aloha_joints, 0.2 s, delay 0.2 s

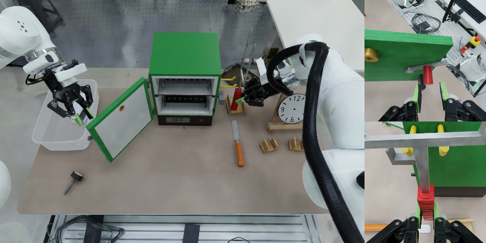R joints 60 21 -65 -113 74 97 -122, 582 -209 159, 1 81 -58, 100 -1 0, 21. L joints -52 5 60 -100 -30 62 123, 409 313 269, -58 -47 -66, -78 56 28, 35. Camera 1 -1 867, 56 1 -83, 1 -100 -1
[-0.906, 0.088, 1.054, -1.738, -0.525, 1.088, 2.147, 0.41, 1.039, 0.374, -1.133, -1.965, 1.290, 1.688, -2.131, 0.24]

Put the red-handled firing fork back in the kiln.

[-0.906, 0.088, 1.054, -1.738, -0.525, 1.088, 2.147, 0.41, 1.046, 0.377, -1.114, -1.967, 1.315, 1.705, -2.125, 0.00]
